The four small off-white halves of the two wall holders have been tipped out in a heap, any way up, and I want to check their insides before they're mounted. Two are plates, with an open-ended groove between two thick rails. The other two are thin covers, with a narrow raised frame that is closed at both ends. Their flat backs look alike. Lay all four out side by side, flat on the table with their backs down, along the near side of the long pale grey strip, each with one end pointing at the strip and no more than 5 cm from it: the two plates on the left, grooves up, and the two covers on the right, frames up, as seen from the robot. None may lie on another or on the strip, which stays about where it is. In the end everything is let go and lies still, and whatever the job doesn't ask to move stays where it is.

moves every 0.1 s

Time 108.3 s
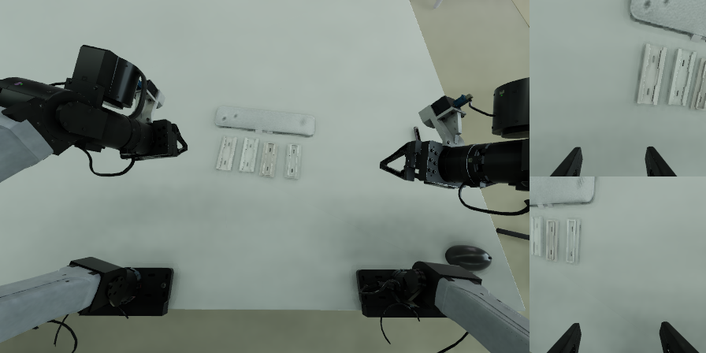C568 R568603296464587534592538500065 L451610310520593530598479501051

hold
hold
hold
hold
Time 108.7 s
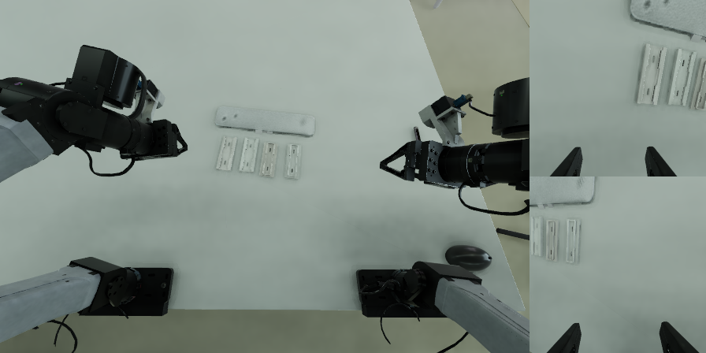C568 R568603296464587534592538500065 L451610310520593530598479501051

hold
hold
hold
hold
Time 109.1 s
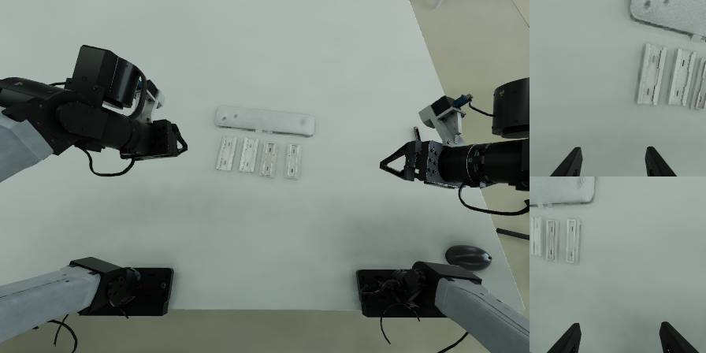C568 R568603296464587534592538500065 L451610310520593530598479501051

done
